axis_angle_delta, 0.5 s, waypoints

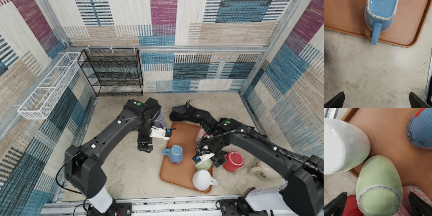R 202 -163 103, -9 14 -99, 87 49 -1, 92. L 262 116 166, -6 -11 -99, -100 6 5, 92. Camera -46 55 799, 63 -1 -77, -3 -100 -1

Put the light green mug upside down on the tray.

right position: 0.1 0.1 0.2; rotation: 0.48 -0.66 0.58 0.4; gripper: 2.8
left gripper: 9.2
